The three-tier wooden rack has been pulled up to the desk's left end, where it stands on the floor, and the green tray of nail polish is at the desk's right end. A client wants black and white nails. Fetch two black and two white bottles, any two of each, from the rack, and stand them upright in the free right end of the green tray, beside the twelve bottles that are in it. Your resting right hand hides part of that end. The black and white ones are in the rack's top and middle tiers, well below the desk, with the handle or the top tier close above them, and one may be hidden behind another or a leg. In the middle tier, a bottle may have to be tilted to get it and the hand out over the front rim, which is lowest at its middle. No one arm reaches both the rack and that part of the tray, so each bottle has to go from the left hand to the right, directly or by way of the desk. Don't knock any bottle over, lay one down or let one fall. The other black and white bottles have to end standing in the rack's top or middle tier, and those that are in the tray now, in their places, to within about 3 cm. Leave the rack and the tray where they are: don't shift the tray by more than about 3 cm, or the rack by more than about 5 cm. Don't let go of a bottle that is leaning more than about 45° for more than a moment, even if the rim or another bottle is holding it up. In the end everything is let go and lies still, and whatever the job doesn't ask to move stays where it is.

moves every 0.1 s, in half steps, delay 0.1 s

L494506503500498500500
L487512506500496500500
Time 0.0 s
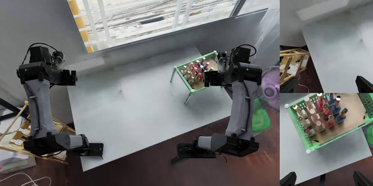C563 R584666355501590543600500497092 L406665355501588547600499499092

L463532516500488500500
L439546525502480501500
L407568534504470500500
L389578540508466502500
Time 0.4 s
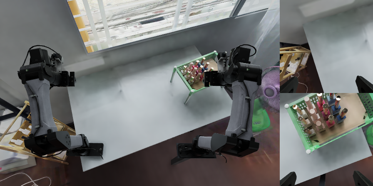C563 R584666355501590543600500497092 L403670356499589545600499504092

L375590541510464503500
L369592543513466505500
L363590537518466508500
L362588531522466510500
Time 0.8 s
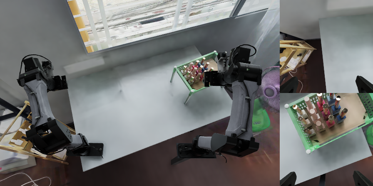C563 R584666355501590543600500497092 L383688358490590542596498526092

L361588521524466511460
L361588517525468512460
L363588506526468515472
L365586498528468516491
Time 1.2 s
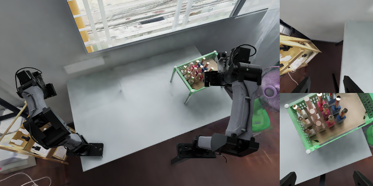C563 R584666355501590543600500497092 L365704357480588542590499543053

L371580488529470517500
L372576482530470520500
L381572473532470521500
L387568467531472522500
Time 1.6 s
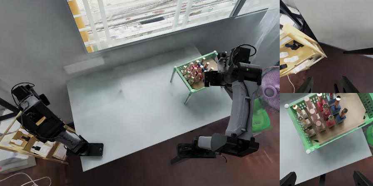C563 R584666355501590543600500497092 L344725349467584543579501561045

L394560460530472524500
L400554454531472527500
L408548447529472530500
L415544439529472530500
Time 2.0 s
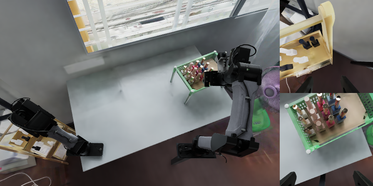C563 R584666355501590543600500497092 L331740338454578542568501574045

L422536435526474531500
L427530430525474533500
L438524427524474535500
L446522425521474535500
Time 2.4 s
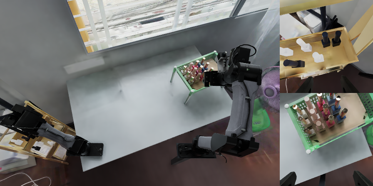C563 R584666355501590543600500497092 L323753324441571538554501584045

L456512428520476534500
L460504433519478536500
L466490446516484532500
L472486456515488530500
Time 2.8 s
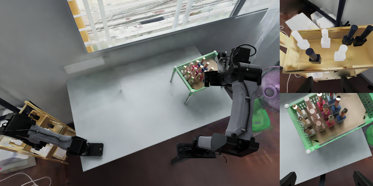C563 R584666355501590543600500497092 L319760312430564532542501591045

L477478475511492525500
L482480487510496519500
L490484497508498514500
L492488498508500509500
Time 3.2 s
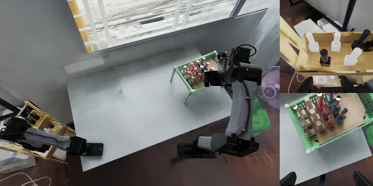C563 R584666355501590543600500497092 L316760306422556529536502593045

L497492498508500507500
L498494499507500504500
L500496500505500503500
L502498501505500503500
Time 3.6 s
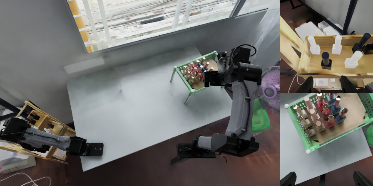C563 R584666355501590543600500497092 L315759305421553529536503593045

hold
hold
hold
hold
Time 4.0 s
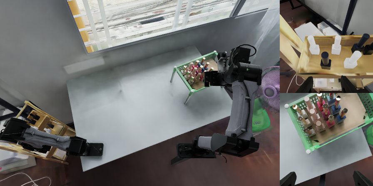C563 R584666355501590543600500497092 L316759305420552530535501594045

hold
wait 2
L489508503497500498500
L477516503
L455528511
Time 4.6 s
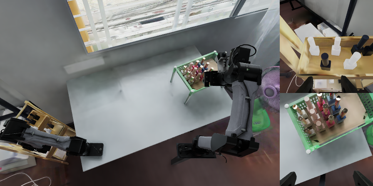C563 R584666355501590543600500497092 L315759305420551530536501593045

L435540516
L436546519
L446550517494498494500
L465546512495498493500
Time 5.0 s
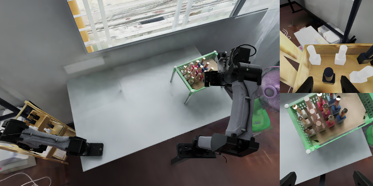C563 R584666355501590543600500497092 L305763307418549530536501593045

L477538512495498493500
L488528509495498493500
L493518508495498493500
L496514507494498494500
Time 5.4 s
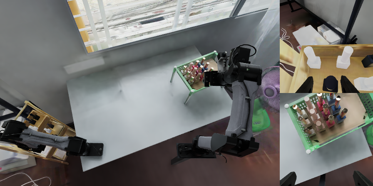C563 R584666355501590543600500497092 L302767308419550531536501593045

L496512507496498495500
L496512507496498495500
L496510507496498495500
L497510505496498495500
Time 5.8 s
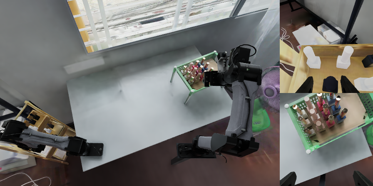C563 R584666355501590543600500497092 L302767308419550530536501593045

L499510502
L499506497
hold
hold
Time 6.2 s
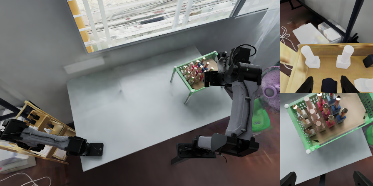C563 R584666355501590543600500497092 L301769309420552529535502594045

hold
hold
hold
L499498502500502500465
L499498502500500500465
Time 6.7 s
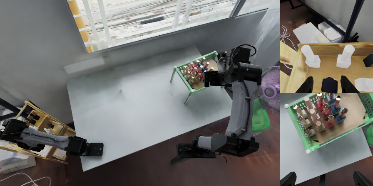C563 R584666355501590543600500497092 L301769308420553528535502594036

L499498502500500500483
L500498500500500500493
L500498500501500503493
L499498502501500503493
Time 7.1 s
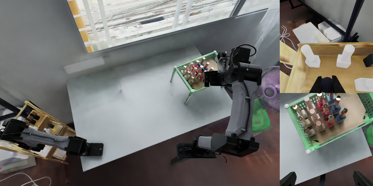C563 R584666355501590543600500497092 L301769308420553528535502594017

L501490498502502504490
L505482496503502506490
L507464495506504513490
L512446495511506520490
L508424502513510526490
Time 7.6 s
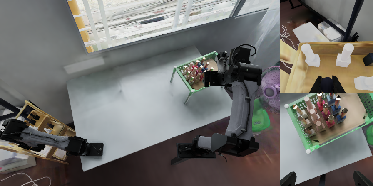C563 R584666355501590543600500497092 L303769308420553529535502594017

L497404505515512534490
L490386506516512537490
L486372508514512540490
L495368504513512537490
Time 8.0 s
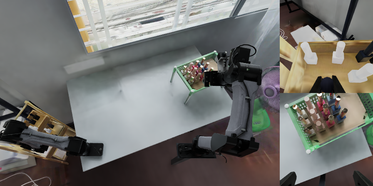C563 R584666355501590543600500497092 L306765309419547534538500592017

L503372499511512534490
L520390493509512528490
L528406491508510523490
L522422494504510521490
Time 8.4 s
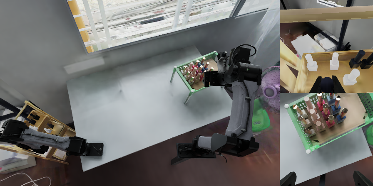C563 R584666355501590543600500497092 L309754308416539538541500591017

L521432496503508518490
L516434496503508518490
L519438495503506518490
L515438495502506517490
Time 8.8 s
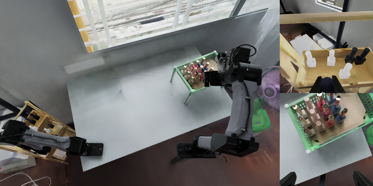C563 R584666355501590543600500497092 L313751308417539540543498590017

L509440496502506517490
L506440497501506519490
L507446495502506517490
L510450494502506517490
